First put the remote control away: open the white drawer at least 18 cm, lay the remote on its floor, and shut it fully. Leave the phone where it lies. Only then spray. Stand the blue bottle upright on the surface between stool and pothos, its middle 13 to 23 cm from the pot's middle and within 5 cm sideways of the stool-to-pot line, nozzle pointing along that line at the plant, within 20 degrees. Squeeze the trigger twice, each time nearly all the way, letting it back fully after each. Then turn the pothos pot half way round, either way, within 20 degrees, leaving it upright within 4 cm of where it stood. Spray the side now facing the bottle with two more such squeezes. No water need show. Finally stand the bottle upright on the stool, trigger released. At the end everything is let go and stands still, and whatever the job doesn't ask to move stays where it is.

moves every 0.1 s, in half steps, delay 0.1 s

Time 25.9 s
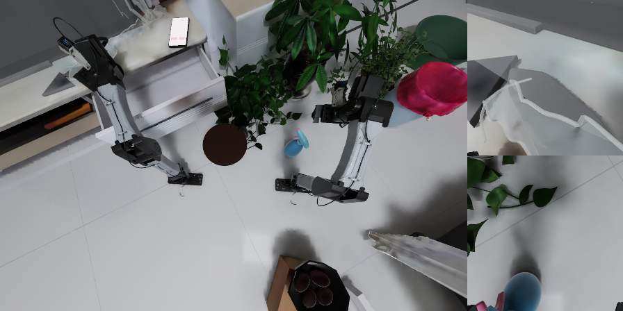C575 R594648336503589546600500494092 L353617372412534534539509591091

L505522462484506499500
L505522476484506497500
L506514489489502496500
L509506496495498495500
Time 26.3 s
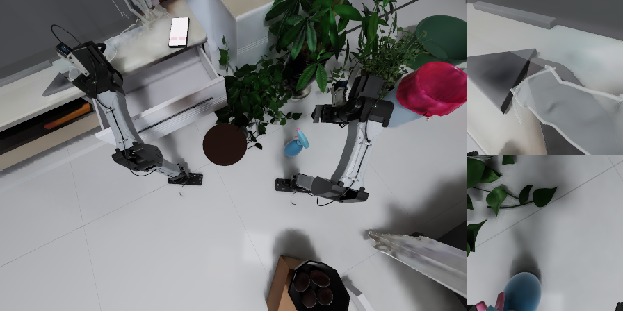C575 R594648336503589546600500494092 L353617367412534534539510591091

L511490506505494495500
L513474519513488494500
L510476524513490496500
L509480518513494498500
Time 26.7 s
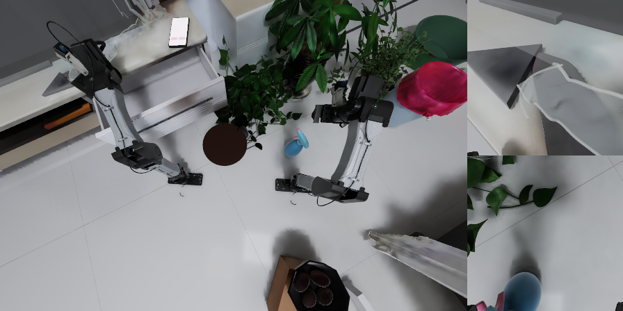C575 R594648336503589546600500494092 L354617366412537531536509593091

L509486508508498500500
L509486508
L509488508
L509488508
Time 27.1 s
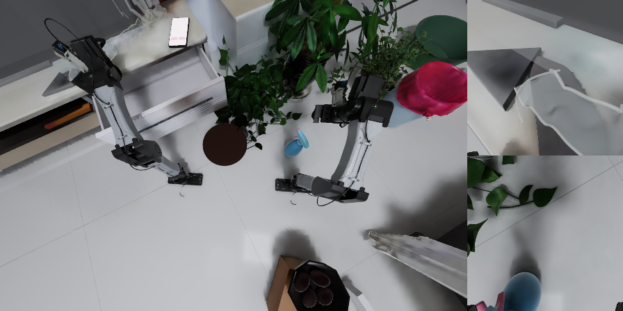C575 R594648336503589546600500494092 L354616367412536530534505594091

L509490508
L511490508
L509490508
L509490508
L509490508
L509490508
L511490508
L509492508
L505498507
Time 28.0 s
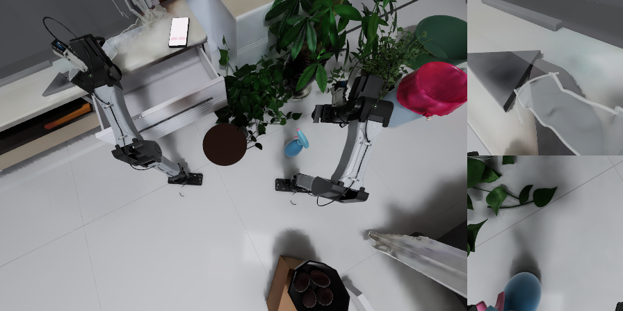C575 R594648336503589546600500494092 L354615367412536530534504594091

L503500507
L503500507
L503500505
L503500505
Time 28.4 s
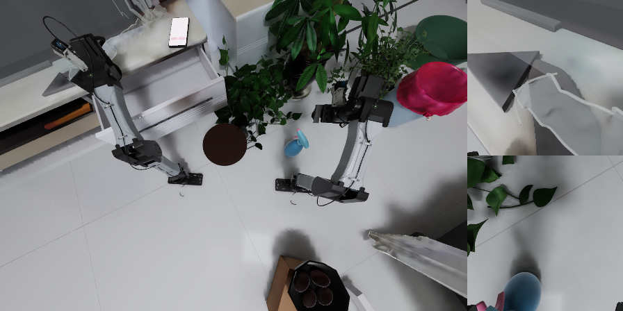C575 R594648336503589546600500494092 L355614367412536530534504594091

L503500505
L503500505
L503500505
L503500505
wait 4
L485508513501488496500
L470516529503478494500
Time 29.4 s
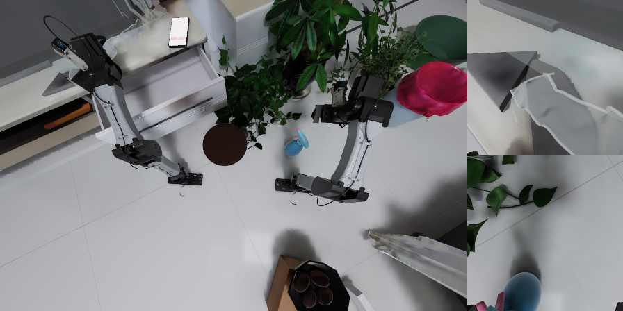C575 R594648336503589546600500494092 L355614368412536530534505594091

L458524537505474493495
L457530531507476495495
L466522516509482498495
L473514501508488500500
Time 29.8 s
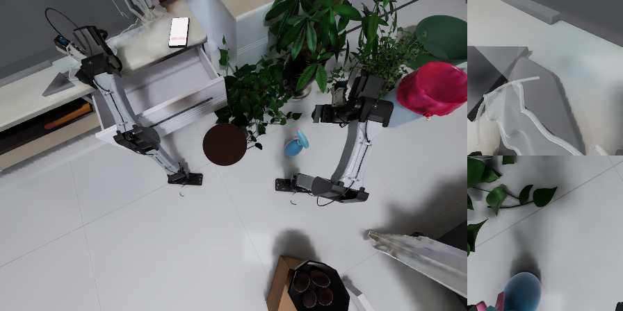C575 R594648336503589546600500494092 L350619375411540521525504597086

L473520495504492501500
L471526494500494500500
L476522489496496497500
L484512487495498495500
